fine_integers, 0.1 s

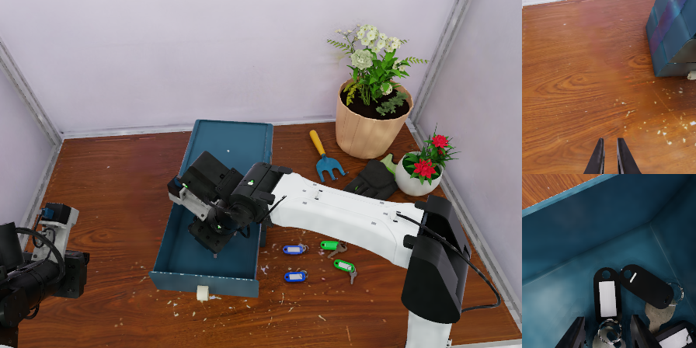R 260 79 169, 29 40 -87, 81 -59 0, 37. L 210 304 191, 70 -14 -70, -19 -98 0, 13. Camera -115 4 776, 65 -6 -76, -9 -100 0
26038,7925,16911,-25229,-12797,-6724,3656,21033,30370,19092,28178,-2740,11749,1278

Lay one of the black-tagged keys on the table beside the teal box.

25850,7828,15906,-25315,-12908,-6582,3199,21033,30374,19095,28198,-2727,11752,1188
